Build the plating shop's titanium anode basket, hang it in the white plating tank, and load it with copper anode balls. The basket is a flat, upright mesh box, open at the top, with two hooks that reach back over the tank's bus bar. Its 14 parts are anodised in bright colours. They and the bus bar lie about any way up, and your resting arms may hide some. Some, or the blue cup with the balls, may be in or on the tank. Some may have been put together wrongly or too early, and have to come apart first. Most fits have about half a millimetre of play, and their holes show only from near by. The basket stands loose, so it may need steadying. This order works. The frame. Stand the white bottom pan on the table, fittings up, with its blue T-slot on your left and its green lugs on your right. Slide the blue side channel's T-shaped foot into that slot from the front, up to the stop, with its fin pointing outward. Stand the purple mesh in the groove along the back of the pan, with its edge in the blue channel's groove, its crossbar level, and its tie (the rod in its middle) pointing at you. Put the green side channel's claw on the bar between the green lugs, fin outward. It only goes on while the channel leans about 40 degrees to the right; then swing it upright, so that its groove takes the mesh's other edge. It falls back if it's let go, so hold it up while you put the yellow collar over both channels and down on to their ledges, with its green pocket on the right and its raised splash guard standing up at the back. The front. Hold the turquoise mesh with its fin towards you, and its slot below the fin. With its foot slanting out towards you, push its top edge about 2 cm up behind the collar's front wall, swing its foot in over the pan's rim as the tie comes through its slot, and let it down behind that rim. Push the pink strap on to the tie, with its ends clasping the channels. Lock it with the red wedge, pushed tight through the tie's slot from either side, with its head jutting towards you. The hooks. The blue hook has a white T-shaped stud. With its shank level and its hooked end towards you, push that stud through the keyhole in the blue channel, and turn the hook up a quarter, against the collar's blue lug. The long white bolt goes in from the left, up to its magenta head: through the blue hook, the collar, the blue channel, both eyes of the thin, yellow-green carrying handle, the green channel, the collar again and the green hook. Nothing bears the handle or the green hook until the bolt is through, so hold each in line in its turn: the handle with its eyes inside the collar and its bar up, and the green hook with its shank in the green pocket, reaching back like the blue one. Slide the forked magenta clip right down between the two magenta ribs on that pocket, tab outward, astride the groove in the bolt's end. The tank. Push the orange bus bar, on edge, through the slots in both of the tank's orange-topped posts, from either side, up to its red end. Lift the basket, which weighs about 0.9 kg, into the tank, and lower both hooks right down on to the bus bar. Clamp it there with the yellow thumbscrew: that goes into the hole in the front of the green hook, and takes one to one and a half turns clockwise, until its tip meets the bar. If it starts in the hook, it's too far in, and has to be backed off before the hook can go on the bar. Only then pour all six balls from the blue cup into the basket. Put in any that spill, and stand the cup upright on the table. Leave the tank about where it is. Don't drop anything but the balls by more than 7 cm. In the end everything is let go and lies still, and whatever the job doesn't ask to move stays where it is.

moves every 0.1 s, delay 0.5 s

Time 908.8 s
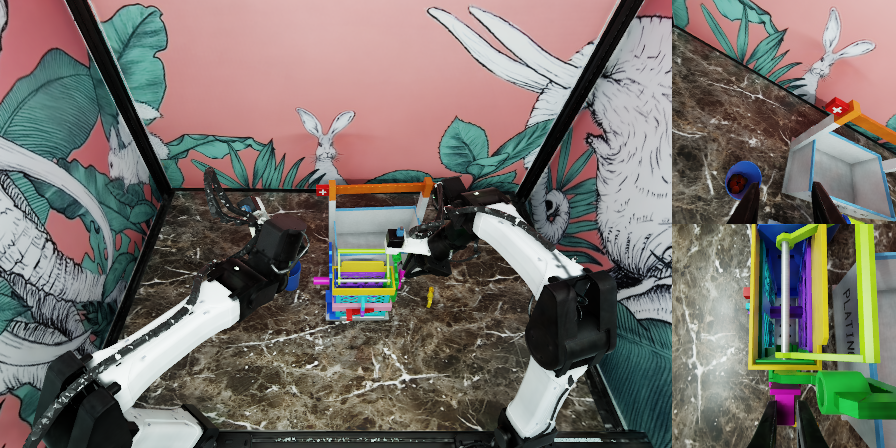C550 R542683370448585497500503600013 L472661381497546589586456526035

R500506500500501497490
R502509500500501496490
R502508501500501496490
R502508501500501496490
